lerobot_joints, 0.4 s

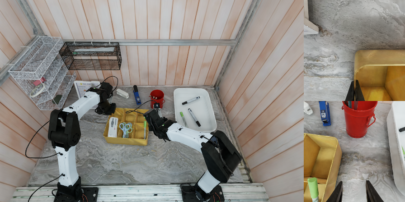R joints 42 92 58 -18 30 29, 353 -97 118, 72 0 -69, 4 -100 3, 37. L joints -14 120 99 -57 -1 -9, 439 199 73, 19 -3 -98, -9 -100 1, 3. Camera -124 -59 878, 64 -1 -77, -1 -100 0
{"right_j1.pos": 42.3, "right_j2.pos": 92.3, "right_j3.pos": 58.1, "right_j4.pos": -17.6, "right_j5.pos": 29.6, "right_j6.pos": 28.5, "right_grip.pos": 39, "left_j1.pos": -13.9, "left_j2.pos": 120.5, "left_j3.pos": 99.2, "left_j4.pos": -57.3, "left_j5.pos": -0.8, "left_j6.pos": -9.2, "left_grip.pos": 3}

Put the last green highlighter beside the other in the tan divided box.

{"right_j1.pos": 28.3, "right_j2.pos": 90.7, "right_j3.pos": 62.5, "right_j4.pos": -25.4, "right_j5.pos": 12.0, "right_j6.pos": 16.5, "right_grip.pos": 39, "left_j1.pos": -14.1, "left_j2.pos": 120.5, "left_j3.pos": 98.6, "left_j4.pos": -58.0, "left_j5.pos": -1.4, "left_j6.pos": -8.8, "left_grip.pos": 0}
